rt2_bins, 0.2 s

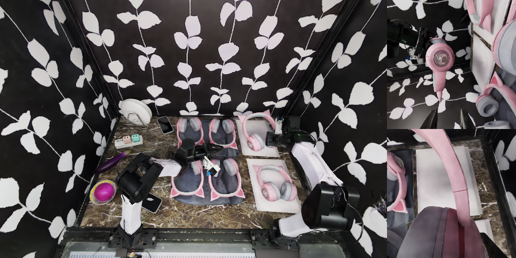R 407 -356 199, 61 -12 -78, -15 -99 3, 58. L 354 -80 182, 31 -95 -9, 14 14 -98, 30. Camera -109 58 897, 64 -1 -77, 0 -100 2

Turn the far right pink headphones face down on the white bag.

0 145 120 123 131 144 122 207 121 141 125 136 140 137 173
